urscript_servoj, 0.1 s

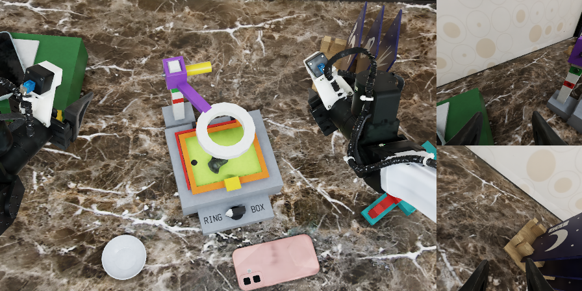R joints 11 94 45 19 -2 -29, 444 -215 115, 84 20 -51, 44 -81 39, 42. L joints 0 81 29 36 25 14, 392 231 169, 87 -43 -24, -47 -88 -11, 56. Camera -3 7 850, 40 -3 -92, 0 -100 4
servoj([0.1931, 1.6445, 0.7798, 0.3346, -0.0429, -0.5041]) # right
rq_move(140) # right
servoj([-0.0010, 1.4083, 0.4984, 0.6356, 0.4321, 0.2384]) # left
rq_move(104) # left

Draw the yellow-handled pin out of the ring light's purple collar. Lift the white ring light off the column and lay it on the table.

servoj([0.2477, 1.6864, 0.9655, 0.1172, -0.2431, -0.8067]) # right
rq_move(143) # right
servoj([-0.0241, 1.5088, 0.7677, 0.2816, 0.7796, 0.4191]) # left
rq_move(103) # left
